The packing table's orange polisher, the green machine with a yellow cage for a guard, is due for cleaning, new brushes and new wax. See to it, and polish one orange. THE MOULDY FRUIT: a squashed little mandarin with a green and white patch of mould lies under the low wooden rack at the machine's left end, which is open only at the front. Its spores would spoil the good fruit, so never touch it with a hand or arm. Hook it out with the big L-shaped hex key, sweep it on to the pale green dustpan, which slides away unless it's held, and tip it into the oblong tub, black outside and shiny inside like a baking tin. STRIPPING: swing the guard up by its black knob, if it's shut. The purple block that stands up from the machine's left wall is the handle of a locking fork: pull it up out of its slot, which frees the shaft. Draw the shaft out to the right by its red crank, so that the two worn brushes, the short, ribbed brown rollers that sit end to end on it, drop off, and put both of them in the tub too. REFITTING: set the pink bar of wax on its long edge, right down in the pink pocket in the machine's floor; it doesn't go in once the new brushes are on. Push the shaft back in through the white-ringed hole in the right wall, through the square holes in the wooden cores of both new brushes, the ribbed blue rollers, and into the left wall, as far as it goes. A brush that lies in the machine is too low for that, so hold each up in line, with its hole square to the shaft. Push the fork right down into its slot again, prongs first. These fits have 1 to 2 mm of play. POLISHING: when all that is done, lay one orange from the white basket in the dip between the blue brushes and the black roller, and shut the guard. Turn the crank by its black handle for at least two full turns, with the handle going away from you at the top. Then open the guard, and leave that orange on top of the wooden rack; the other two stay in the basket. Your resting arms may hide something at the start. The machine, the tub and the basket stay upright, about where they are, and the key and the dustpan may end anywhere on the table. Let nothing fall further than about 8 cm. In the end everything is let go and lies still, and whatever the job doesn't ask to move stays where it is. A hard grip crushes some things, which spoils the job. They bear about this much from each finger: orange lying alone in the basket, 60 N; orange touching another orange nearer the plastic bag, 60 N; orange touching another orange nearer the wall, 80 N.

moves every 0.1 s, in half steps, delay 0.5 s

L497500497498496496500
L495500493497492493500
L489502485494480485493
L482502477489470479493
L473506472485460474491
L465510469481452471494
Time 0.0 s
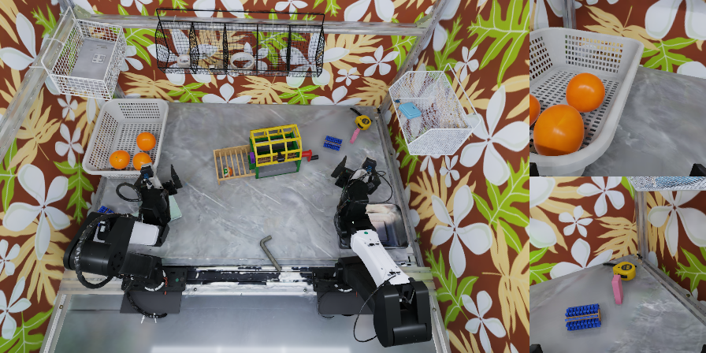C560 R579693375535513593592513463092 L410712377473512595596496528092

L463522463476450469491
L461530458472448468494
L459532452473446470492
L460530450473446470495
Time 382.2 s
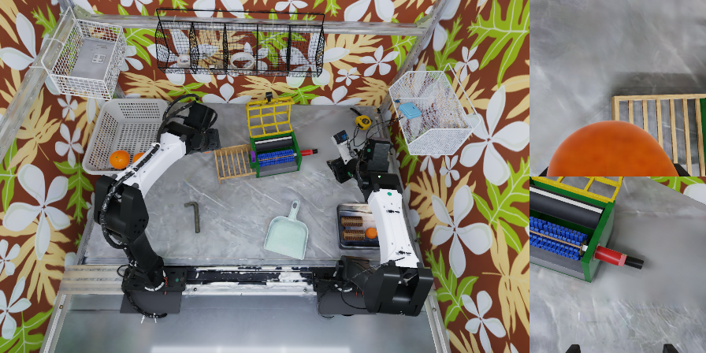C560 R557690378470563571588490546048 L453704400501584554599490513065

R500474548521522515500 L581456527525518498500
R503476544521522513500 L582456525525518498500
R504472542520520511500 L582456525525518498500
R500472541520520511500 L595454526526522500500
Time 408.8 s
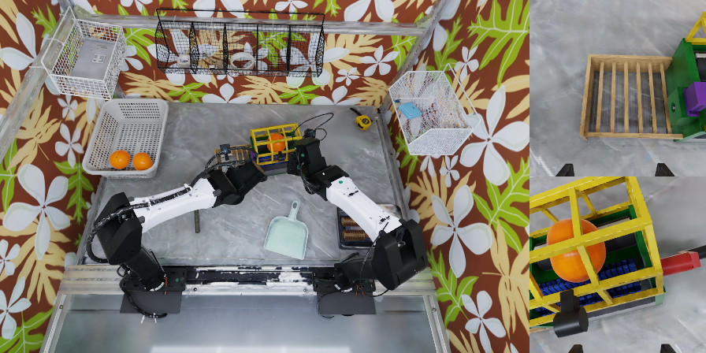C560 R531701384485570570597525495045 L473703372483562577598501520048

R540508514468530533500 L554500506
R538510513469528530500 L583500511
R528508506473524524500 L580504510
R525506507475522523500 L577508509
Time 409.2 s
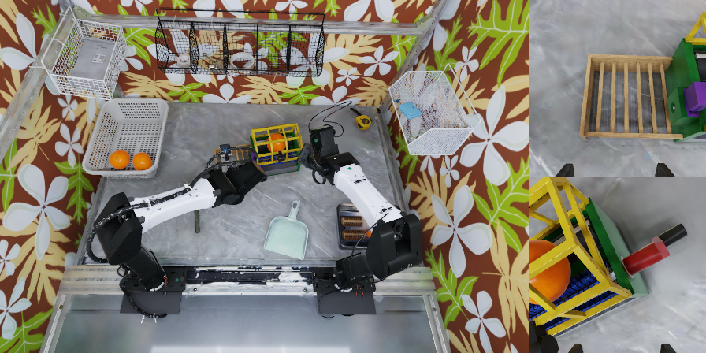C560 R540703388484579560589538473045 L473703372483562577598501520048

R524506510477522523500 L575508508
R527506513477524523500 L582506509
R530508514477526523500 L585510506
R530508514475526523500 L582512505498498505500
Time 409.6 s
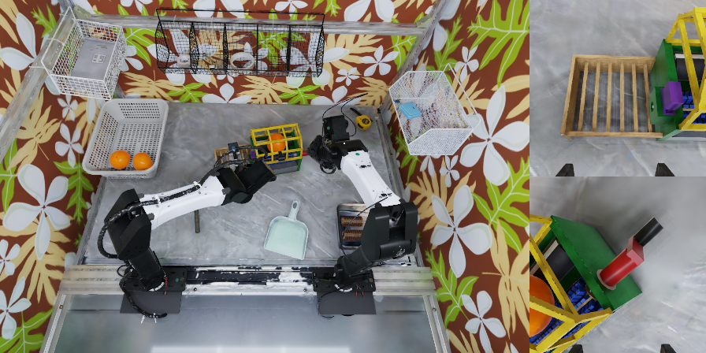C560 R546706392481584550577545454045 L484702374485562577598499519048

R529508512476524521500 L573512504498498505500
R532510515473526524500 L572516507497498508500
R535514516468528528500 L571518509497498508500
R536516520465532532500 L564522514498498510500
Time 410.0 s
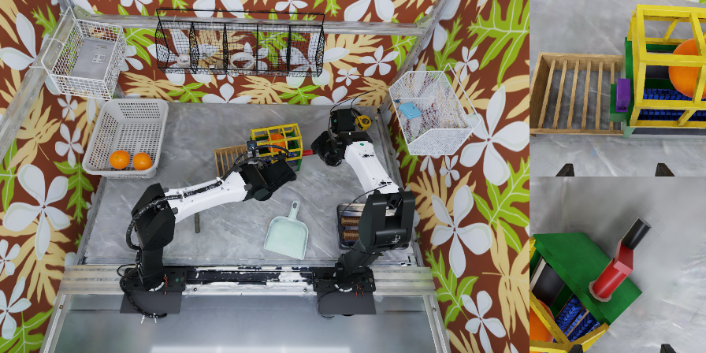C560 R549708395476587543566547442045 L497701375486561578598498519048

R536518520464534532500 L551528513496498510500
R524528516465530530500 L527530508495498513500
R512534514470526526500 L512526504496498512500
R506530508474520522500 L504524498496500510500
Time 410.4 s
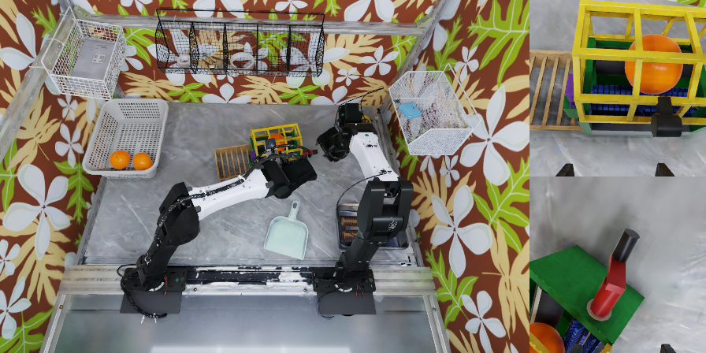C560 R554711400471588537552547429045 L511700378487561578598496520048

R502526504481516517500 L501522497498500510500
R502518506486514512500 L504522498497500508500
R502514506489512509500 L504524498499500507500
R504512509492510506500 L506524498499500507500
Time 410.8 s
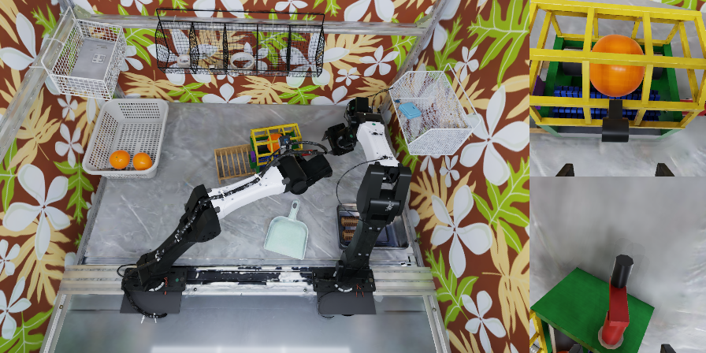C560 R559716406463588529534542416045 L518701380486562578598497520048

R506510508493508505500 L504524498499500507500
R506506508495506504500 L504526498499500507500
R506506508495506504500 L504524498498500505500
R506508508495506504500 L504526498498500505500
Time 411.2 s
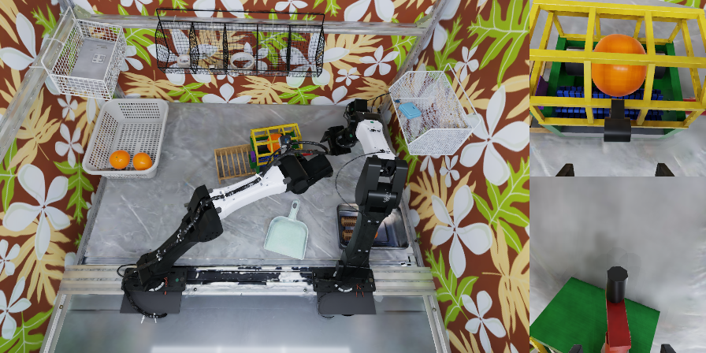C560 R557721407458587525526537411045 L518701380485562577598498520048

R508508508494506502500 L506526498498500505500
R509504505494506502500 L504526498498500505500
R508498503 L504526498498500505500
R508496499 L504526498499500507500
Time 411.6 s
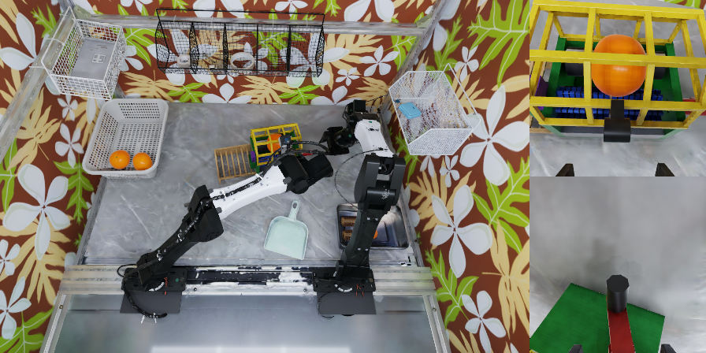C560 R557723409457587524523536409045 L518701380485562577598498520048

R508496499 L506526498499500507500
R509496496 L506524498498500505500
R509496496 L504524498498500505500
R509496496 L506524498498500505500
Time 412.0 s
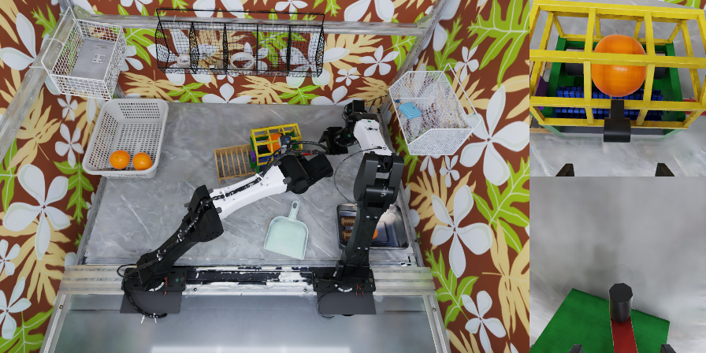C560 R557725410456587523521535409045 L518701380485562577598498520048

R509496496 L506526498498500505500
R509496496 L506524498498500505500
R509496496 L506524498498500505500
R509496496 L506524498498500505500
R507498497 L506526498499500507500
R505500496 L506524498499500507500
R502502495 L504522498
R502504495 L504514498
R502504495 L504510498
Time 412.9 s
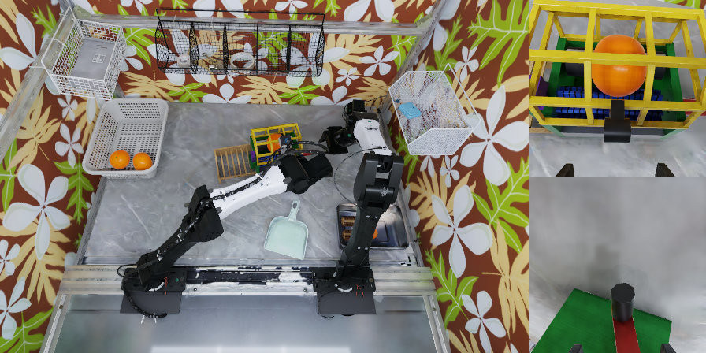C560 R557724410456587524520535409045 L518701380485562577598498521048

R500502496 L504510498
R500502496 L504510498
R501502497 L504510498
R501504497 L504510498
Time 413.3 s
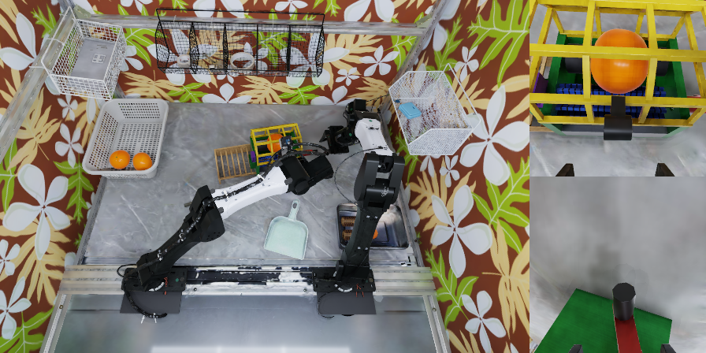C560 R558724410456587524520535408045 L518703380484562577598500521048

R501502497 L504510498
R501504497 L504510498
R501504497 L503508501
R501504497 L502508499
R501504497 L502504499
R501502497
R501502497
R501502497
R501502497
R501502497
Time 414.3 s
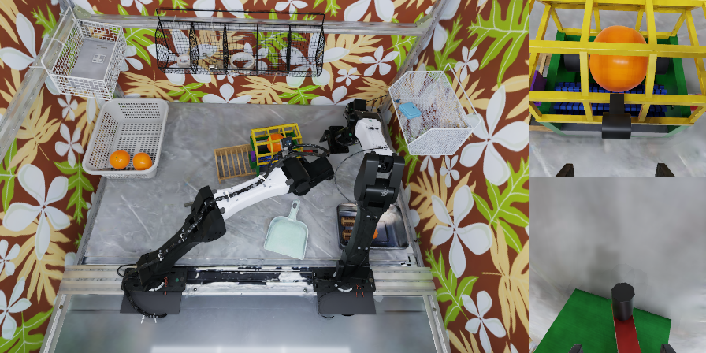C560 R558724410456587523519534408045 L519704380483562577598501521048

R501504497
R501502497
hold
hold
hold
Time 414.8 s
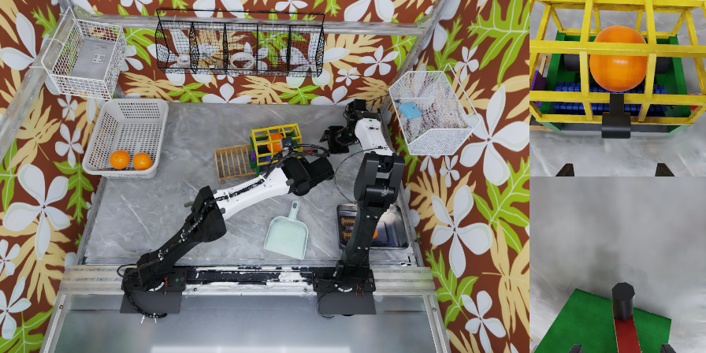C560 R558724410456587523519534408045 L519704380483562577598501521048

R494512502 L498506510
R489524505 L497512519
R480540510 L496522532
R477550512 L494528537
R475548508 L491530536
R474542506 L489530537
R479534507 L493526531
R482530508 L496526528
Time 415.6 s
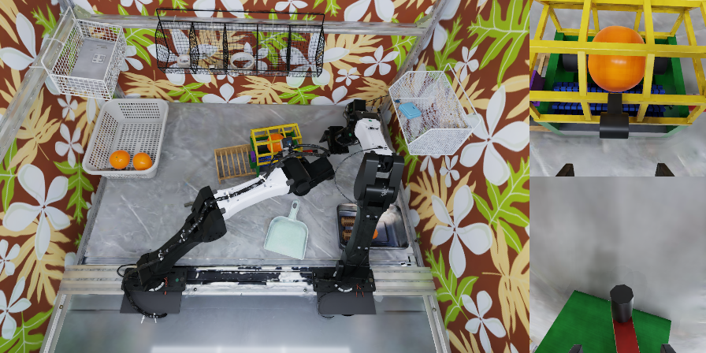C560 R558725411456587523518534408045 L519704381484561577598500520048

R483530507 L496524526
R484530504 L495526524
R487526501 L494524518
R488526498 L494524518
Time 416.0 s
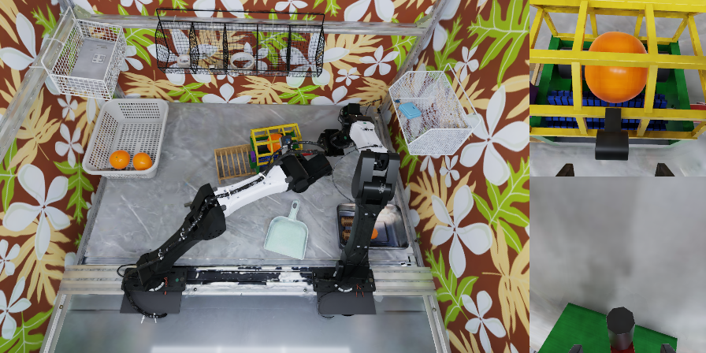C560 R555731412456587523518533408045 L518706385483561578598500521048

R488526498 L496524517
R488526498 L494524518
R488524498 L494524516494502500500
R492520497 L494522511494502500500
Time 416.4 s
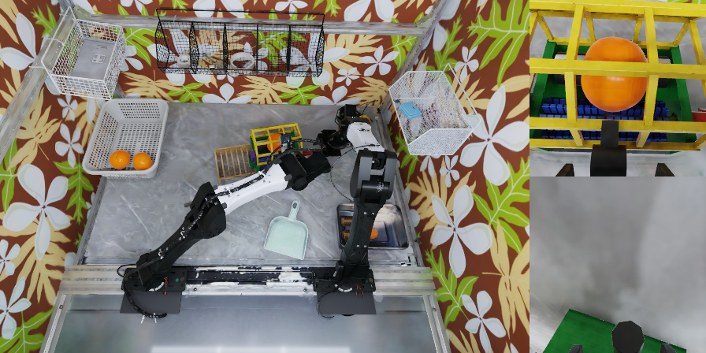C560 R553734413455586523518534408045 L518707387483560578598500521048

R494516496500498496495 L495520509494502500495
R496516495498498496495 L497516508494502500495
R496516495498498496491 L499516507496502500491
R496514495498498496491 L499516507496502500491
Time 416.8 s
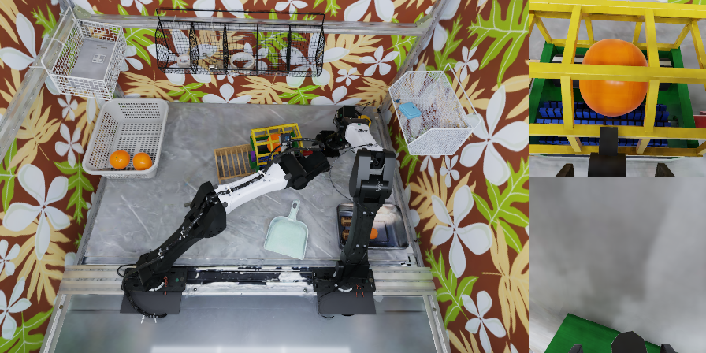C560 R552735414455586523518534408045 L518708389483560578598500521048

R496514495498498496491 L497514508495502498491
R496512495500498496491 L496516506494502500491
R496512495500498496491 L496516506494502500491
R496512495500498496491 L498514505495502498491
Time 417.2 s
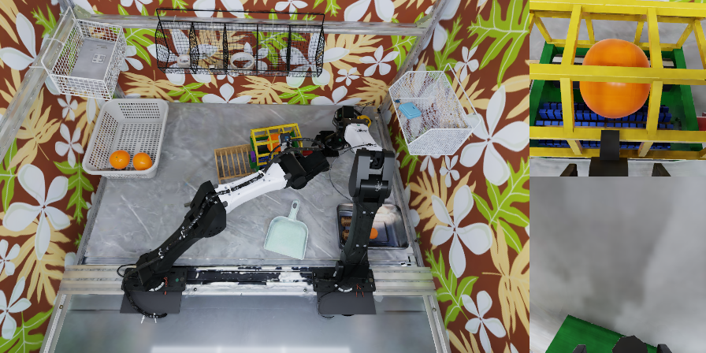C560 R552736414455586523518534408038 L518709389483560578598501521041

R496512495500498496491 L500512506495502498491
R496510495500498496491 L502514506494502496491
R495510498501498497491 L503512507494502496491
R495508498501498497495 L505512507496502495495
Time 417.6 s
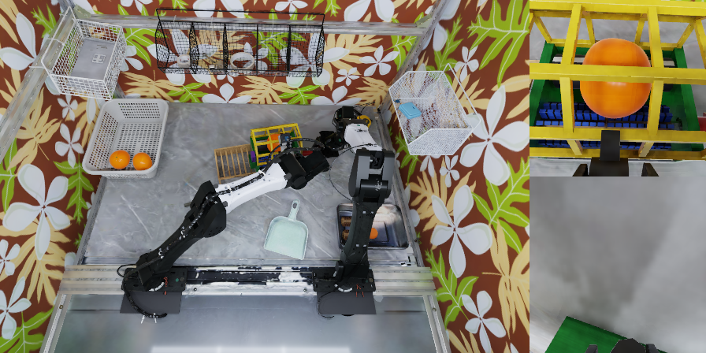C560 R552736414455586523518534408024 L517709389482560578598502521027

R495508498501498497495 L505512507496502495495
R495508498501498497495 L506512508496502495495
R495508498501498497506 L505512507496502495506
R495508498 L505512507496502495500
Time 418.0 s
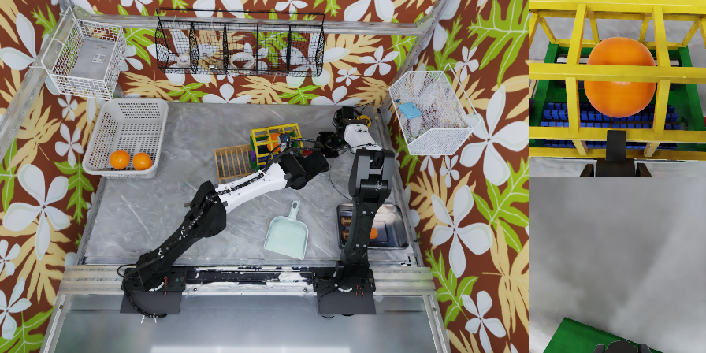C560 R552736414455586523518534408019 L517709389481560578598503521023

R495508498 L506512508496502495500
R495508498 L505512507496502495500
R495508498 L505512507496502495500
R495508498 L506512508496502495500
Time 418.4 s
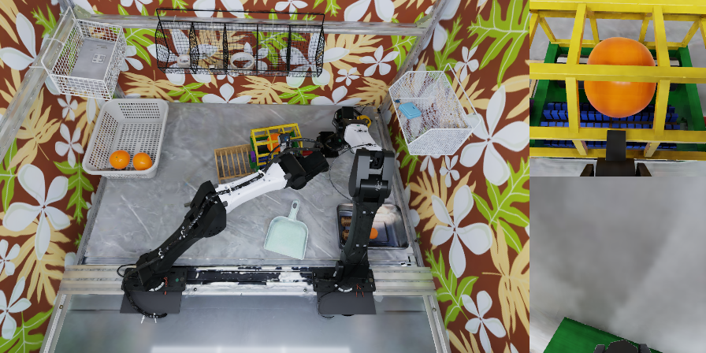C560 R552736414455586523518534408019 L517709389481560578598503521023

R495508498 L505512507496502495500
R495508498 L505512507496502495500
R495508498 L505512507496502495500
R495508498 L505512507496502495500
R495508498 L505512507496502495500
R495508498 L503512507496502495500
R499514487 L502514506494502496500
R503520477 L502516504494504496500
R508530451 L502516504494504496500
R513536432 L502516504494502496500
R514524425 L502516504494502496500
R514514425494498496500 L502516504494502496500
R512498430490498496500 L502516504494502496500
R512486430488498496500 L502516504494502496500
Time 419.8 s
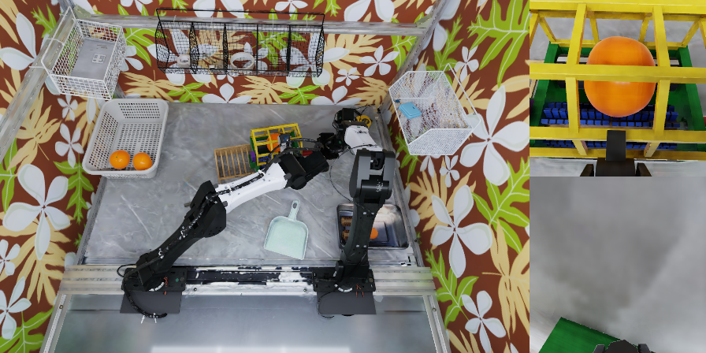C560 R552737412455586525518536408019 L517709389482560578598502521023

R511470439486498497500 L502516504494502496500
R508454447486498497500 L502516504494502496500
R504440462486498497500 L502516504494502496500
R502426478488498498500 L502516504494502496500
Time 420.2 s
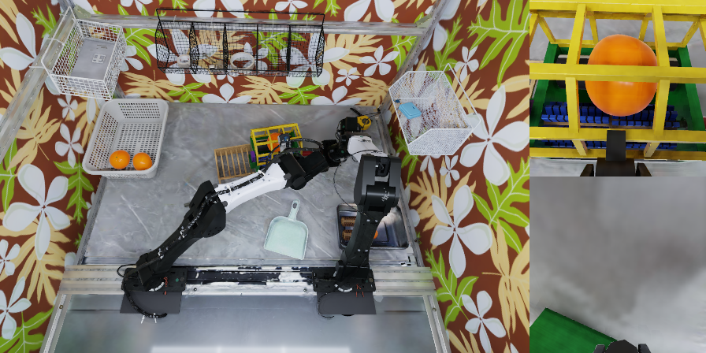C560 R554737405455584530518541410019 L517709389482560578598502521023

R499418498491498499500 L502516504494502496500
R494412516 L502516504494502496500
R489418537 L502516504494502496500
R485432552 L502516504494502496500
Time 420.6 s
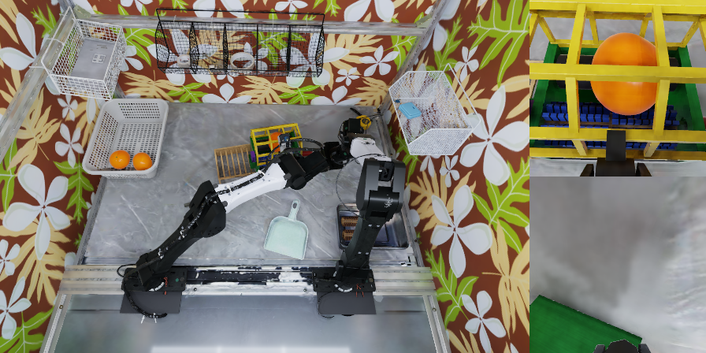C560 R555733401456586527518538409019 L517709389482560578598502521023

R484460550 L502516504494502496500
R484468546 L502516504494502496500
R483474548 L502516504494502496500
R481478553 L502516504494502496500
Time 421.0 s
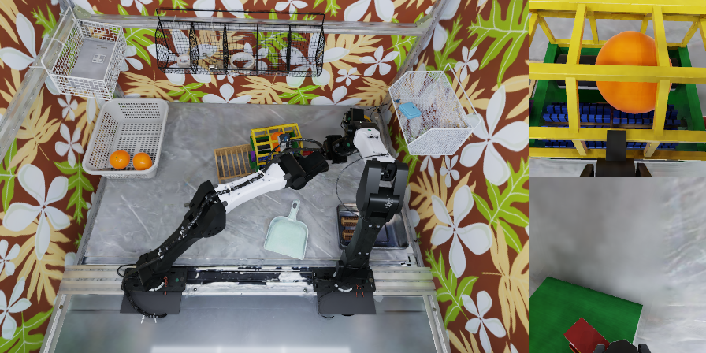C560 R555720403457587524519535408019 L517709389482560578598502521023

R481484553506500504500 L502516504494502496500
R482490555509500505500 L502516504494502496500
R483502553513500505500 L502516504494502496500
R484512550515500505500 L502516504494502496500
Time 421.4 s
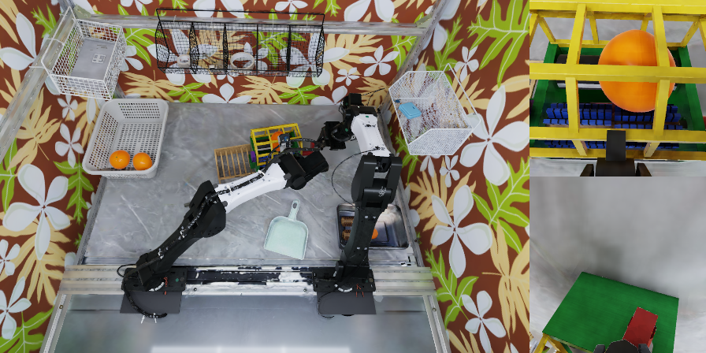C560 R553719413458588520520530407019 L517709389482560578598502521023

R486522540515500505500 L502516504494502496500
R488534533515500505500 L502516504494502496500
R491548521515500505500 L502516504494502496500
R494556507515500505500 L502516504494502496500
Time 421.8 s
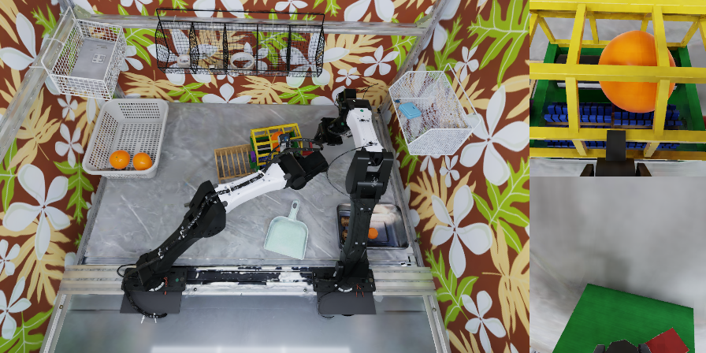C560 R552723417458589516520527406019 L517709389482560578598502521023

R499544492517500504500 L502516504494502496500
R500524496524500505500 L502516504494502496500
R502524490523500503500 L502516504494502496500
R505534470513500501500 L502516504494502496500
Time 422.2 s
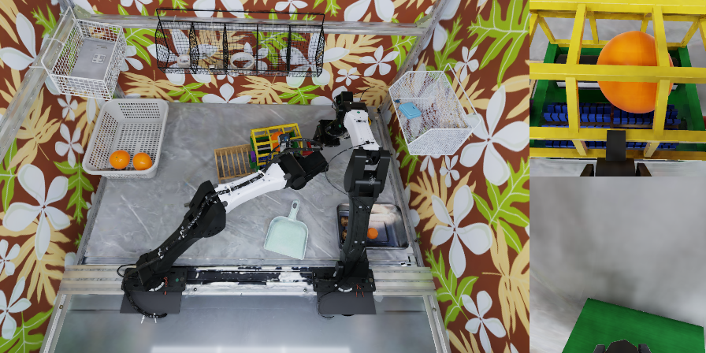C560 R551730418458589517520527406019 L517709389482560578598502521023

R509534453506500500500 L502516504494502496500
R510532442 L502516504494502496500
R512522434 L502516504494502496500
R513514427490500498500 L502516504494502496500
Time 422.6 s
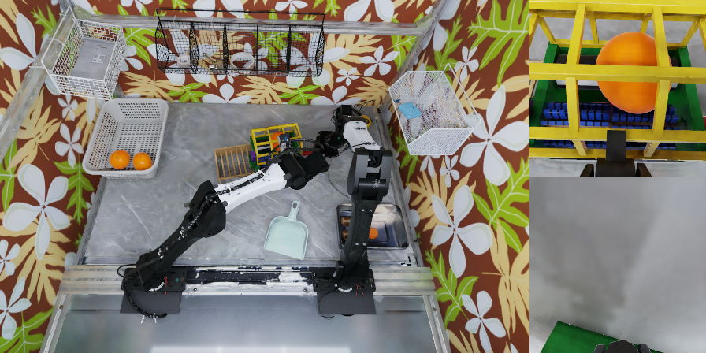C560 R552737413456588520519531407019 L517709389482560578598502521023

R511514437488500496500 L502516504494502496500
R510502446486498497500 L502516504494502496500
R509494453484498498500 L502516504494502496500
R507486454484498498500 L502516504494502496500
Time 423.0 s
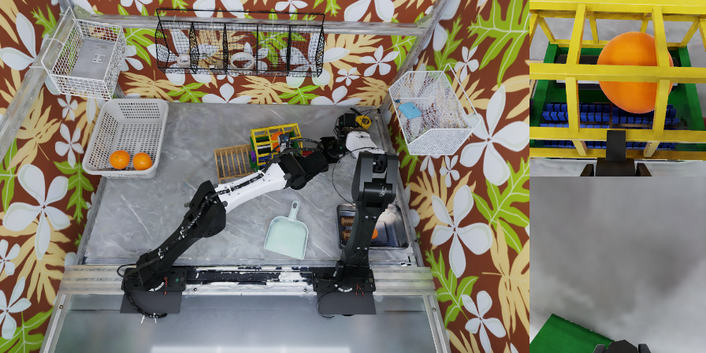C560 R553738408455585529518540410019 L517709389482560578598502521023

R505484455484498498500 L502516504494502496500
R503480460486498497500 L502516504494502496500
R504476468488498496500 L502516504494502496500
R504474472488498498500 L502516504494502496500
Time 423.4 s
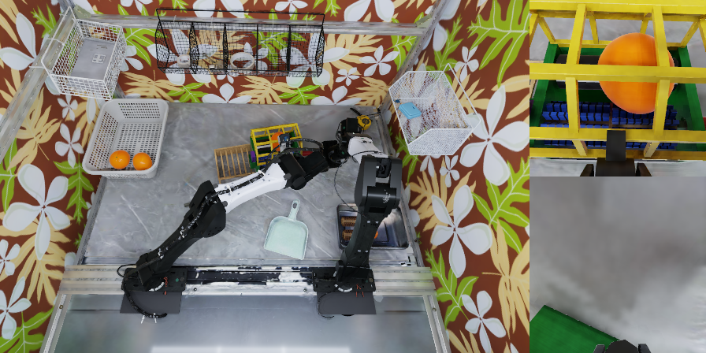C560 R554737405455584530518541411019 L517709389482560578598502521023

R503470477490498498500 L502516504494502496500
R503468481493498499500 L502516504494502496500
R503468486 L502516504494502496500
R502470488 L502516504494502496500
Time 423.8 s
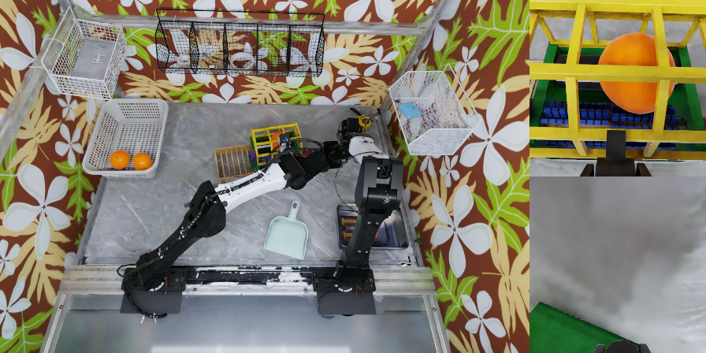C560 R554736403456585527518538409019 L517709389482560578598502521023

R501474491 L502516504494502496500
R501474491 L502516504494502496500
R500476494 L502516504494502496500
R501476493 L502516504494502496500
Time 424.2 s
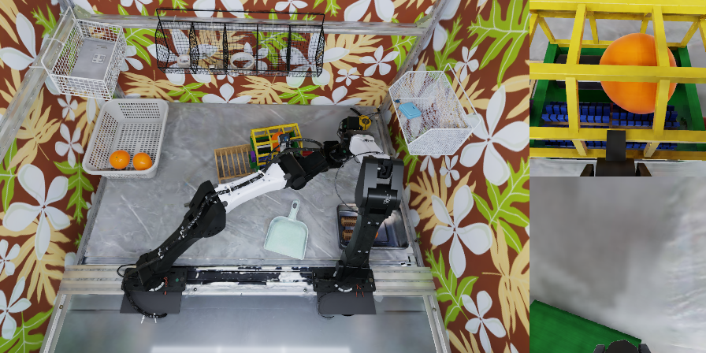C560 R554734402456587524518535408019 L517709389482560578598502521023

R501476493 L502516504494502496500
R500476494 L502516504494502496500
R501476493 L502516504494502496500
R501476493 L502516504494502496500
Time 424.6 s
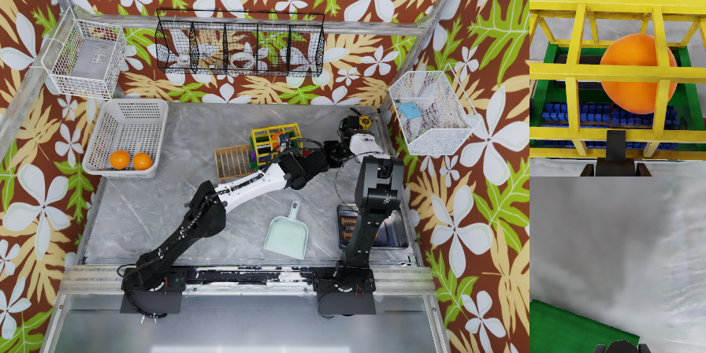C560 R555734401456587523519534408019 L517709389482560578598502521023

R501476493 L502516504494502496500
R500476494 L502516504494502496500
R500476494 L502516504494502496500
R500476494 L502516504494502496500
R500478494 L502516504494502496500
R500478494 L502516504494502496500
R500478496 L502516504494502496500
R500478494 L502516504494502496500
R500478494 L502516504494502496500
R500478496 L502516504494502496500
